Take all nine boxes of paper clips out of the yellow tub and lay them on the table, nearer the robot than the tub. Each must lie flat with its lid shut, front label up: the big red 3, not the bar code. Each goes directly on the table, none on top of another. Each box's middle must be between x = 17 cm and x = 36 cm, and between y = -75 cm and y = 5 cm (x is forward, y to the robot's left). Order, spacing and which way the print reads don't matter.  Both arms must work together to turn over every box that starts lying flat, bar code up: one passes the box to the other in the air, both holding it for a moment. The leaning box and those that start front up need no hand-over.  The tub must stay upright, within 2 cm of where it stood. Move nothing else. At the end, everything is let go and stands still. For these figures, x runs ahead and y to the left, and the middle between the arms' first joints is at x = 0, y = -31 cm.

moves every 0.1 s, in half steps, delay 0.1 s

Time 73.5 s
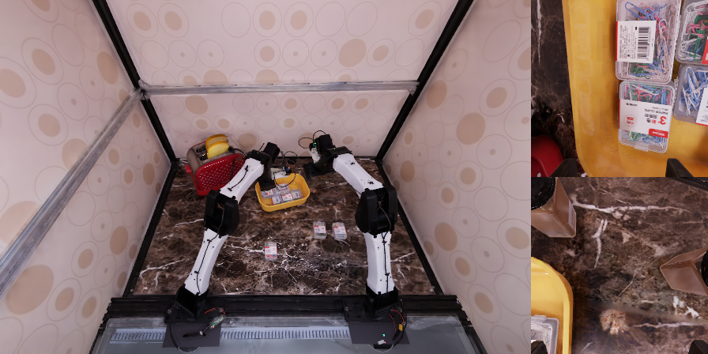C550 R555694421493588546596493528087 L502705412507594534525531408061

R499506501
R499506501
R499504501
R499504501
R499504501
R499504501
R499504501
R499504501
R499504501
R500504500
R500504500
R500504500
R499504501
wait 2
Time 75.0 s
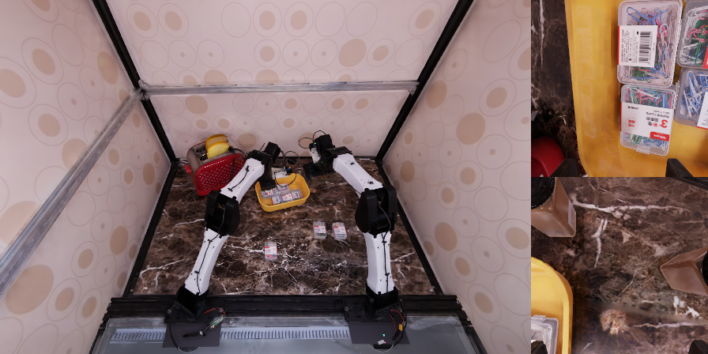C550 R555695421493589546596493528087 L503705413507594534524532408061

hold
R501496501
R501496501
R501496501 L499506499
R499496501 L499512499497500497500
R499496501 L497530494496502496500
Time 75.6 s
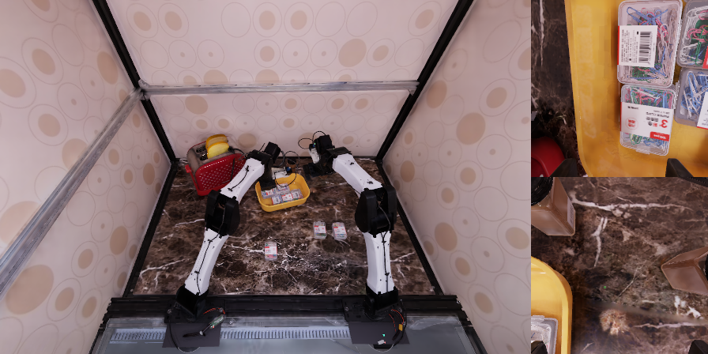C550 R555695421493589545596493529087 L503705413507594534524531408061

R500496500 L496544493493502493500
R501496501 L494552491492504491500
R501496501 L497530500497504489500
R499496501 L501512507502504487500
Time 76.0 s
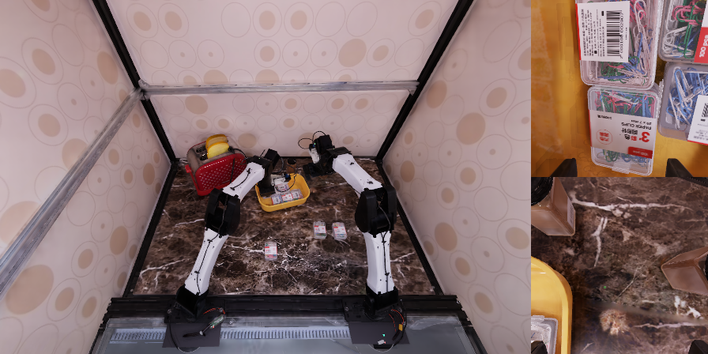C550 R555695421493589545596493529087 L501716409506596527524525406061

R499496501 L503504509504504487500
R499496501 L507500507506504489500
R501496501 L504496504504504490500
L503490506504504493500
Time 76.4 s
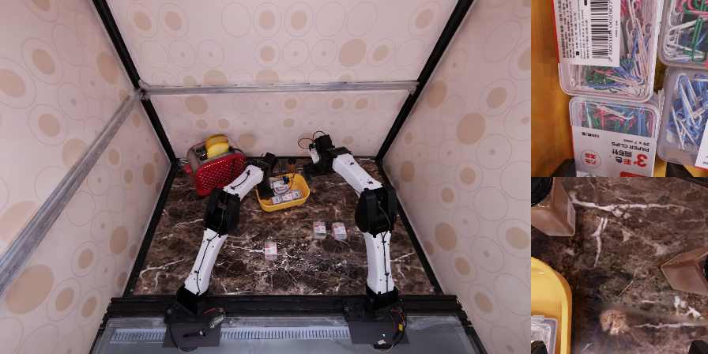C550 R555695421493589546596493528087 L501721410509596526525523406061

L499492504506504494500
L499496504504504496500
L497494503504504496500
L496494501
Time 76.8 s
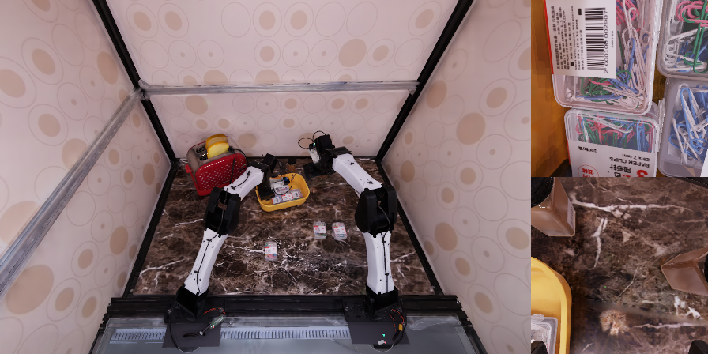C550 R555695421493589546596493528087 L502722410510596526524523406061

L496500501
L493498501
L493498501
L494498500
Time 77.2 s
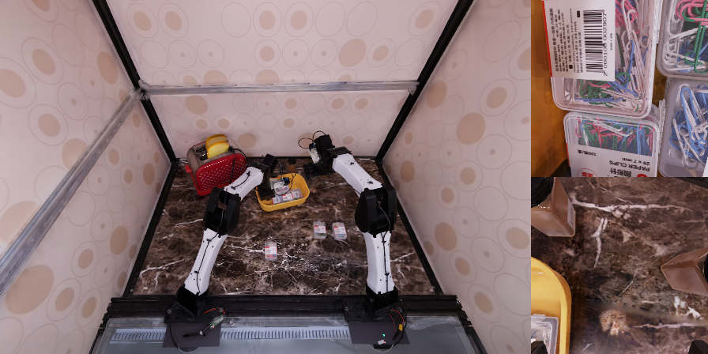C550 R555695421493589546596493528087 L502722410511596527524524406061

L493496501
L493498501
L493498501
L493498501
L494498500
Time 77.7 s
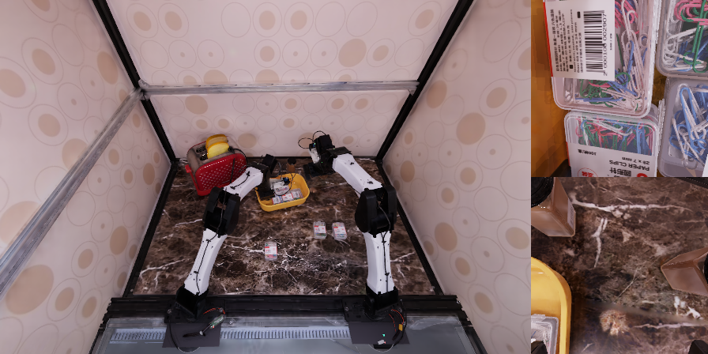C550 R555695421493589546596493528087 L502722410512595528524524406061

L494498500
L494498500
L494498500
R499498499500500500494 L494498500499498501460
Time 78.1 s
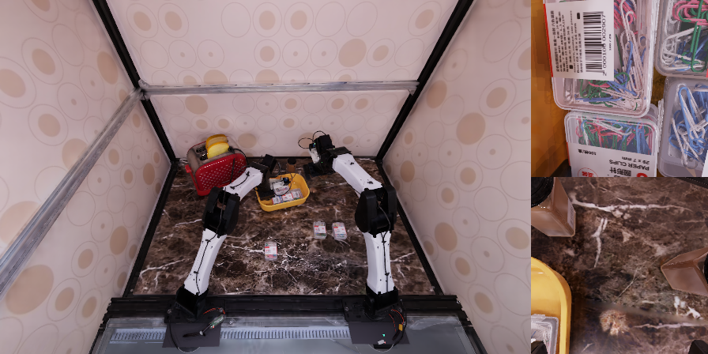C550 R555695421493589546596493528087 L503722410513595528523524406061

R500498500500500500494 L494496500499498501460
L497496497499500501460
L501496496499500501460
L500486494499500501460
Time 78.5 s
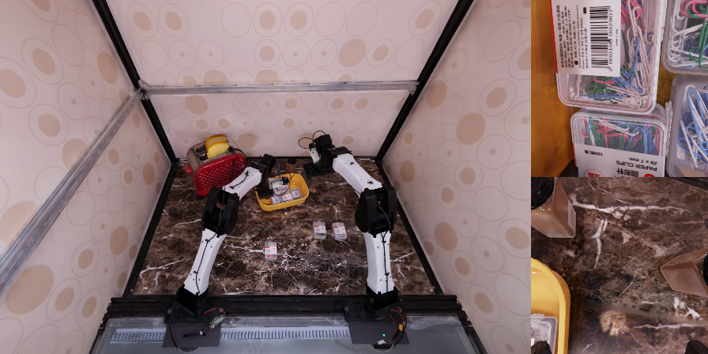C550 R555695421493588546596493528083 L502722411513595528524525406052

L499474496
L499450496503500500490
L500428500
L511388500514500492490
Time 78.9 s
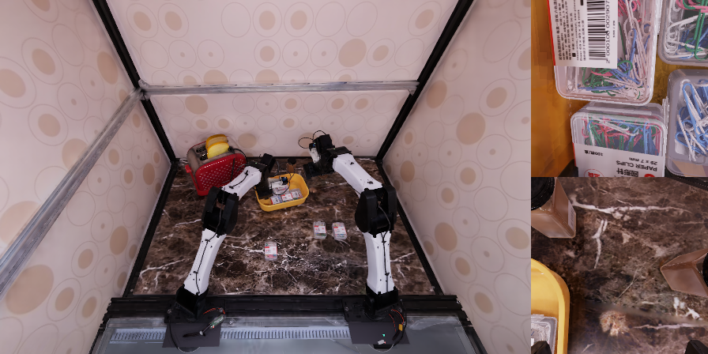C550 R555695421493588546596493528083 L500721410511596526524523406052

L520346503524500488490
L506338477527482485490
L489344455524462485490
L463390430516440488490
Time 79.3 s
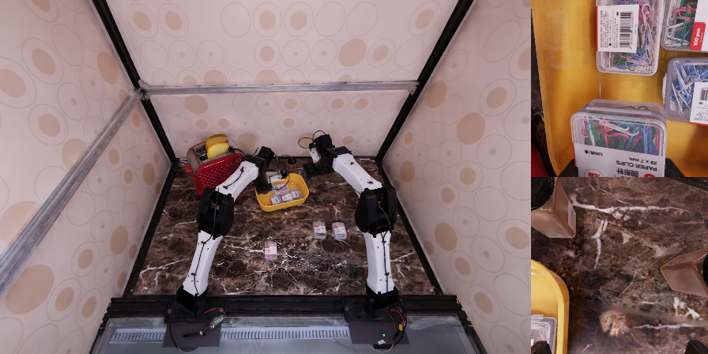C550 R555695421493588546596493528083 L498706408512594532529527408052

L455434422507428490490
L447474420502420493490
L442488426500414494490
L438486424501412496490
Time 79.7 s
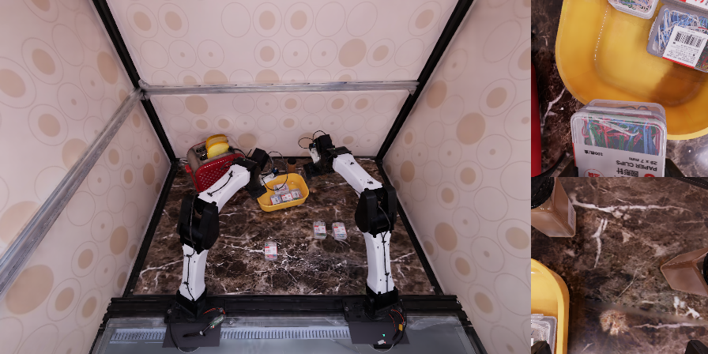C550 R555695421493589546596493528083 L488698393502594533557526422052

L435480421503410494490
L433476417504410496490
L431478414504408496490
R484500498 L429494413503410497490
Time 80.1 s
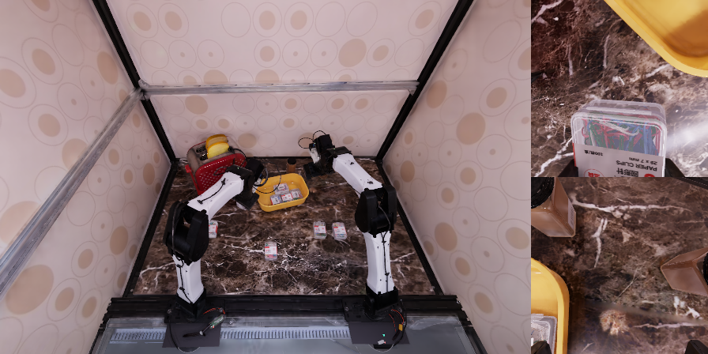C550 R555695421493589546596493528083 L476698379488596527584524451052

R470500495499500501500 L426512410501410499490
R434500492497502506500 L439556428503426500490
R396506484496504510500 L451592450506442500490
R360522477493504510500 L472602480508462500490
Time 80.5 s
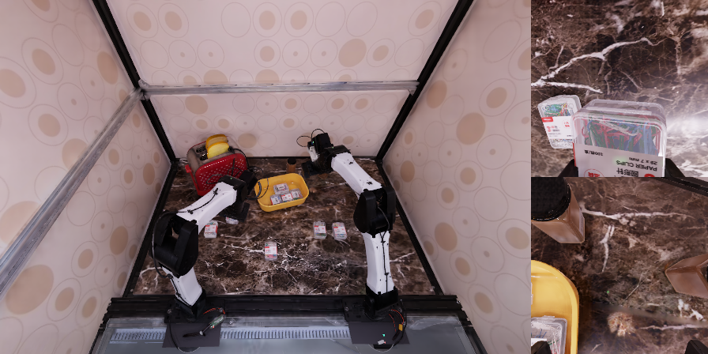C550 R550692421491588547596495528083 L465704363478596516596524485052

R345536469489506511500 L496590510516478499490
R367558472487510507500 L509558533521488496490
R396572476486512503500 L512546536520494497490
R442574484486512497500 L509536530514496500490
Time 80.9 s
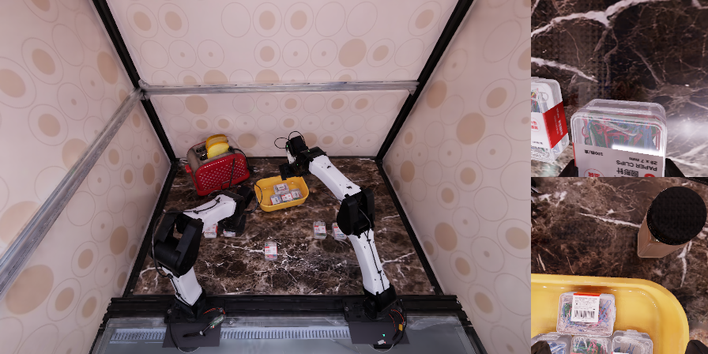C550 R524694418484588545595501531083 L461718359477596514597524496052

R469566491489512497500 L507530524511496500490
R494544497493510496500 L504526518508496503490
R504526499496508496500 L503524514508498503490
R507516502499506496500 L501516513507498504490
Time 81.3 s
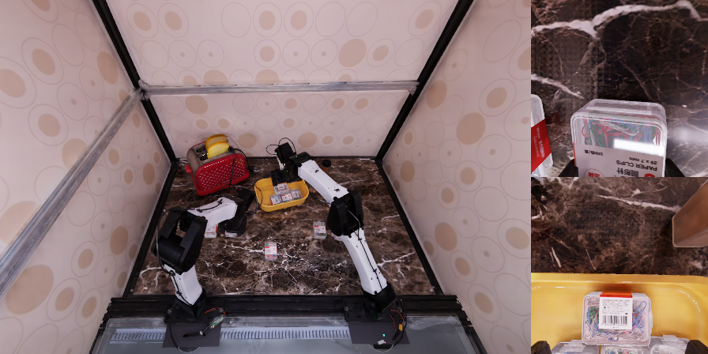C550 R517701416486590542596503528083 L462722361478596516597523498052

R504516501 L500512511506498503490
R504518501 L501508510504498504490
R504518501 L500508508504498504490
R503518500 L500508506
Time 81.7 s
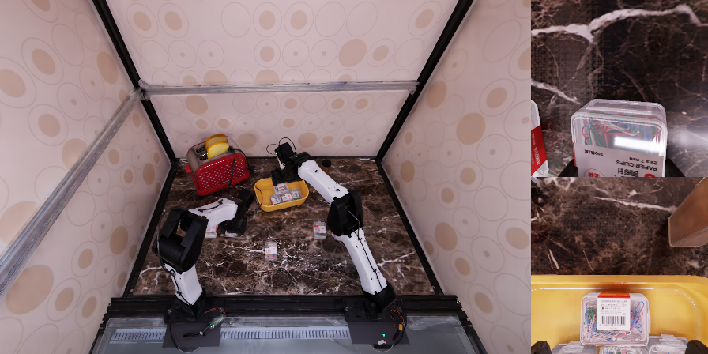C550 R518701416486590542596502526083 L462723361478596517597523498052

R501514499 L500508506
R501508499 L501508504
L501506501
L501506499
